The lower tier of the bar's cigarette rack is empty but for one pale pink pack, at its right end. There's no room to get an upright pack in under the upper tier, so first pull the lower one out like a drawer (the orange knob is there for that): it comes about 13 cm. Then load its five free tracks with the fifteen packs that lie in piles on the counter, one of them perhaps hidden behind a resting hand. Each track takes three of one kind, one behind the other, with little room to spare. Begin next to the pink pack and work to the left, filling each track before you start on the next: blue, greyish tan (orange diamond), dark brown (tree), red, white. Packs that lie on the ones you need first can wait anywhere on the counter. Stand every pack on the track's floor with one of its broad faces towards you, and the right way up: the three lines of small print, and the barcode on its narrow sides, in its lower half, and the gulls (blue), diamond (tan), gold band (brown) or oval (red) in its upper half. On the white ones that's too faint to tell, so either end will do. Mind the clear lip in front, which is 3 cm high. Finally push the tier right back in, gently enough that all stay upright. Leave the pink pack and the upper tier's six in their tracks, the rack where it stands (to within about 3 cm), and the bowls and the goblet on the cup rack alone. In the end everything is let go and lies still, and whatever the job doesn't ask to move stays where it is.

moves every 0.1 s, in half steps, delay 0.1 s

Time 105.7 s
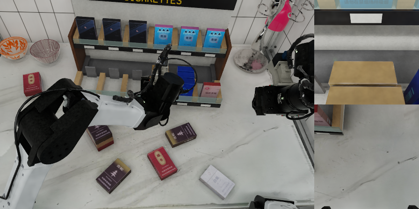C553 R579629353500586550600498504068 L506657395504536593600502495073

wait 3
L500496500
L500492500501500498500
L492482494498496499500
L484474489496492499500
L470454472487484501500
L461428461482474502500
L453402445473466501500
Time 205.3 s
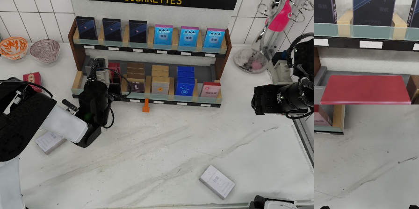C553 R578628353499587550600498504070 L464651395503512599600497497049

L505462511515500496490
L505462511515500496490
L503462509515500496490
L503462509515500496490
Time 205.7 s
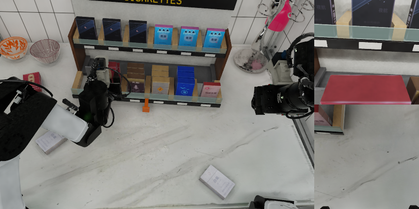C553 R578628353499587550600498504070 L464651396504511599600497497049

L503464507515500496490
L501472506511500495490
L501484503507500497490
L499492502
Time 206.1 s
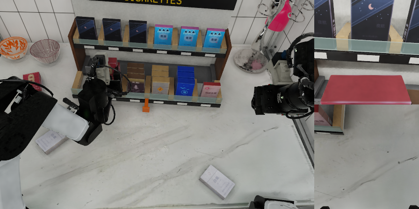C553 R578628353499587550600498504070 L464647397504506600600496496049

hold
hold
hold
hold
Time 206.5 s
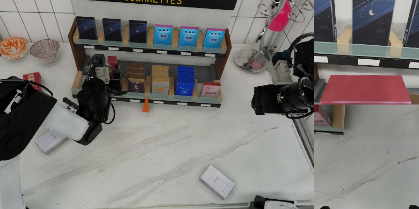C553 R578628353499587550600498504070 L464646397504504600600496497049

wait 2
L500506500
L500510500
L502524501495500504490
L502538501492500504490
L502548501488500506490
L502552501488500506490
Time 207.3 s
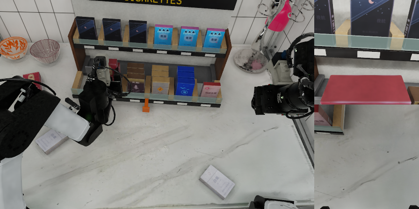C553 R578628353499587550600498504070 L464650397504507600600497496049

L502552504488500506490
L504552508487500508490
L505538511491500506490
L503524509492500504490
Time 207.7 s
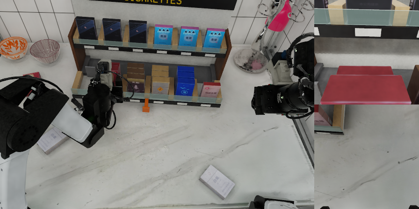C553 R578628353499587550600498504070 L465657398504513599600500496049

L501514506
L499510502
L500510500
L498510499
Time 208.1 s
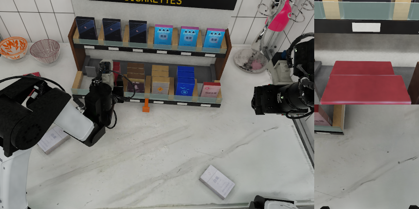C553 R578628353499587550600498504070 L465658399504514599600501496049

L498510499
L498508499
L498508499
L498506499
hold
